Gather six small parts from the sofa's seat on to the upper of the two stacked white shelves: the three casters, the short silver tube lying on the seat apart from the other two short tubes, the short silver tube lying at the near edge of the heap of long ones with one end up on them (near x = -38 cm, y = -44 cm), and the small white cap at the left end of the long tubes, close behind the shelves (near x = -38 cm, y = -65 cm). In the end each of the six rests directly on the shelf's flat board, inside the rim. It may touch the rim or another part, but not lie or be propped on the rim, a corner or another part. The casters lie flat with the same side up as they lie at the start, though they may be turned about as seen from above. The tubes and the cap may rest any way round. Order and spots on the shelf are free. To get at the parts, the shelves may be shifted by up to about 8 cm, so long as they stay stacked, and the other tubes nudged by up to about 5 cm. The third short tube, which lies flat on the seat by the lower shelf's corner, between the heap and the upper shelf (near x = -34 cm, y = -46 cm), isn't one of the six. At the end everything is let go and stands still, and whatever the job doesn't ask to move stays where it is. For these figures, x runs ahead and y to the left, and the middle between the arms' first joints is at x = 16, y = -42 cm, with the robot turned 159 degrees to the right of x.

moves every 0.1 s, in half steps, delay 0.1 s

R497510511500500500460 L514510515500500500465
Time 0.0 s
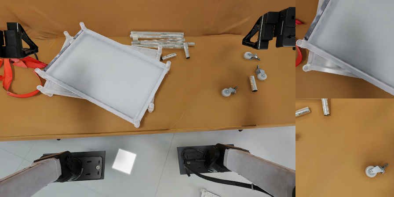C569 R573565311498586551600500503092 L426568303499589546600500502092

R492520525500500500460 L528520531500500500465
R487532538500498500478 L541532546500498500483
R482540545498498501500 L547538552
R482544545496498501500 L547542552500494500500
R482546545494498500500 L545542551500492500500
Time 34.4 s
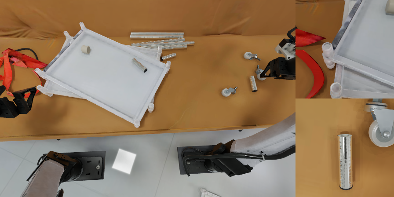C569 R630624321501598518600501491057 L403603294506554584600499493091

R491576502498496501500
R493554502
R493544504
R495538509
R494540507
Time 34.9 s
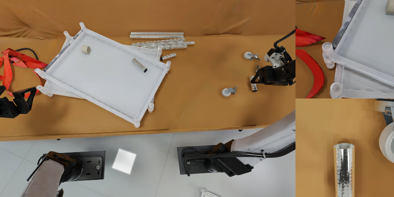C569 R631637321500598518600501492057 L403603294506554584600499493091

R493530504
R494522505
R496518507
R496520507
R493518504
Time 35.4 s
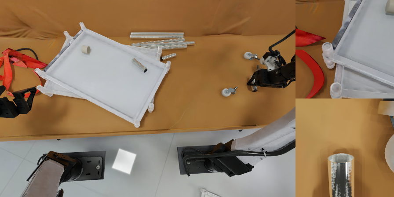C569 R631643321500598518600501492057 L403603294506554584600499493091

R494516507
R494516507
R494514507
R494516507
R492520506
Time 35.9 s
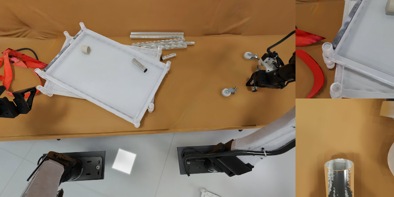C569 R631644321501598518600501492057 L403603294506554584600499493091

R492520506499498502460
R491520503498498501460
R485518500496498505464
R482518499496498505482
R482518499496498505483
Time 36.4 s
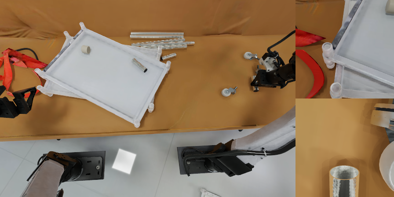C569 R632645322503598519600499492018 L403603294506554584600499493091

R482518499496498505483
R482518499496498505483
R482518499496498505490
R482518499496498505490
R482518499496498505490
R482518499496498505490
R484516499496498505490
R484518499496498505490
R484518499496498505490
R484516499496498505490
R484516499496498505490
R484518499496498505490
R484518499496498505490
R484516499496498505490
R482518499496498505490
R472496496496498505490
R462474495496498505490
R440456497496494505490
R425440498499492502490
R427426505505488497490
R433414509511486493490
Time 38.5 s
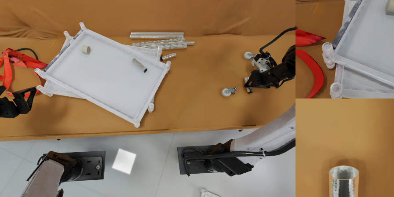C569 R622644320496599513600505497018 L403603294506554584600499493091

R436412512513484491490
R430418510513482491490
R426426509511480493490
R423430506511480493490
R423434506511480493490
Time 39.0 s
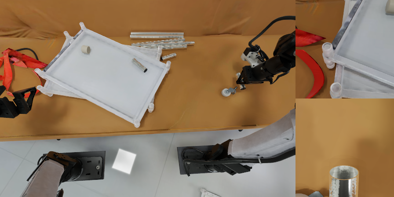C569 R606634320494599514599504510018 L403603294506554584600499493091

R423436506510480495490
R424438504510480495490
R424442504512482495490
R422442503512482495490
R420444503512482495490
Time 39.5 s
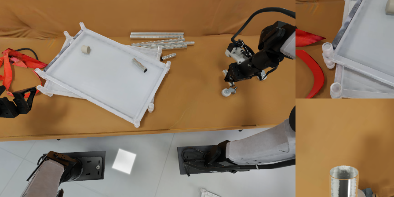C569 R589628320492599513596504527018 L403603294506554584600499493091

R418448502512482495490
R418450500509482497490
R418452500509484497490
R420454501511484497490
R420454503512484495490
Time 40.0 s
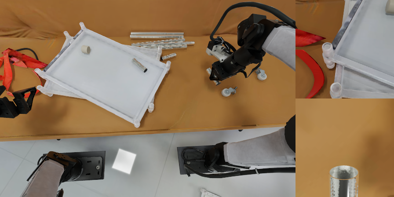C569 R570624319490599512590504543018 L403603294506554584600499493091

R421454499512484495490
R422456502512484495490
R424456502512486495490
R425454507514486496490
R423452512516486496490
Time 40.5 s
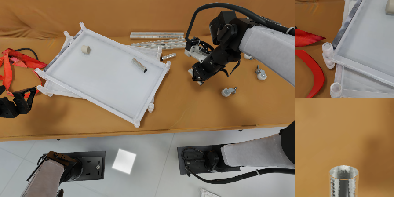C569 R551622317488599509582505557018 L403603294506554584600499493091

R421450518518486497490
R420450522517486499490
R420454524517486499490
R419458526515486498490
R417458527515486498490
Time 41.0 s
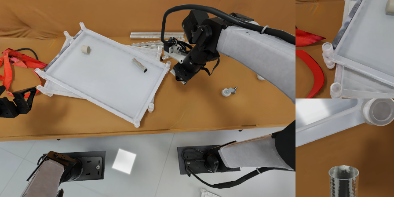C569 R534620316486599509572504569018 L403603294506554584600499493091

R416456529516486501490
R416458529518486501490
R416458529518486503490
R412464528518486503490
R410468529518486503490
